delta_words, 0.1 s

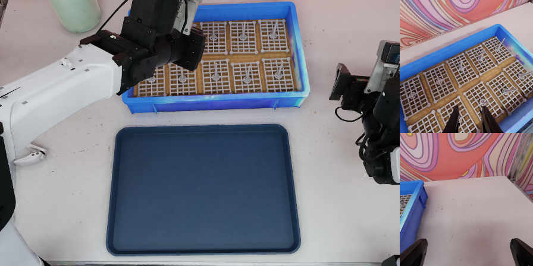R 319 622 416, 12 30 95, 99 3 -13, 96. L -28 560 456, 40 64 66, 86 -1 -50, 28. Camera 725, -3 91 41, 100 3 0

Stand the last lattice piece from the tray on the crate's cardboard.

R right 0 tipaway 0 L left 35 up 3 near 18 tipnear 3 ccw 3 tipleft 2 open 1
